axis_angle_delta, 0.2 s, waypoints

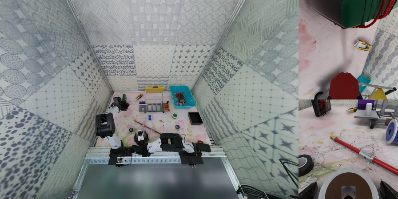R 158 142 25, 94 20 -29, 21 -98 1, 88. L 454 296 101, 66 -35 -67, 71 0 70, 18. Camera -113 57 887, 63 -1 -77, -1 -100 0

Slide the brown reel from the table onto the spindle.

right position: 0.0 0.1 -0.1; rotation: 0.15 0.64 0.75 0.6; gripper: 8.8
left position: 0.0 0.3 0.0; rotation: 0.88 -0.27 0.39 0.7; gripper: 0.4
